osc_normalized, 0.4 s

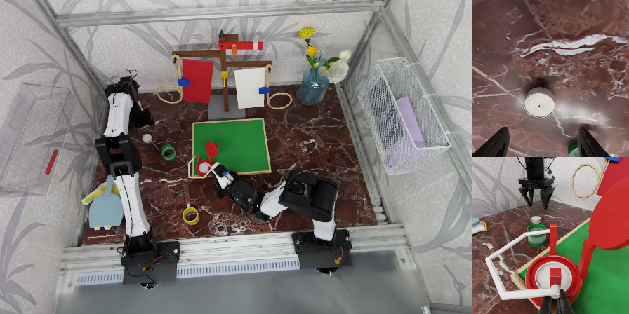R 254 74 111, 74 65 -16, 66 -75 1, 8. L 490 355 71, 3 1 -100, 26 -97 0, 64. Camera -135 4 987, 45 -2 -89, -7 -100 -1

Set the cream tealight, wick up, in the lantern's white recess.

[0.000, 0.000, 0.000, 0.000, 0.000, 0.000, 1.00, 0.004, 0.005, -0.004, 0.002, 0.002, -0.005, -0.37]
